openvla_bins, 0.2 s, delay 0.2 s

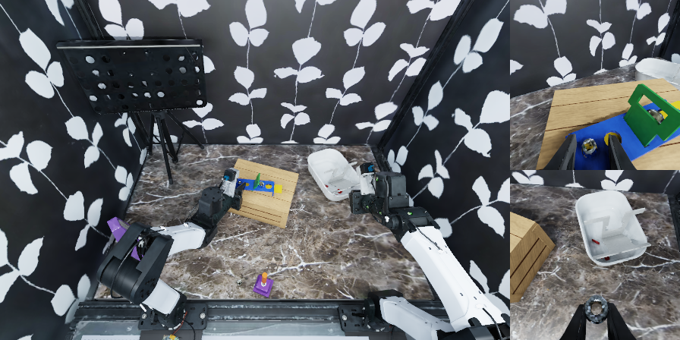R 326 83 788, -8 -13 99, 99 -8 7, 22. L -57 49 871, 45 -55 71, 89 36 -28, 30. Camera 871, 1 -63 -78

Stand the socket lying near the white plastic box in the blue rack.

93 123 126 127 114 111 32 127 129 126 128 128 128 84
